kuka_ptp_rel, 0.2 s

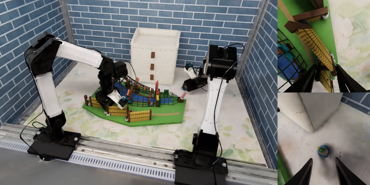R joints -3 119 72 -8 -27 -36, 488 -260 37, 53 42 -73, 64 -77 2, 56. L joints -42 92 59 -56 -1 74, 201 130 69, 1 1 -100, -90 43 0, 52. Camera -467 -153 704, 77 15 -62, 20 -98 0

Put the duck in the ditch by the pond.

R: GRIP(55.9)
L: PTP_REL {A1 0.14, A2 0.57, A3 -0.56, A4 1.16, A5 0.00, A6 0.12}
L: GRIP(11.7)
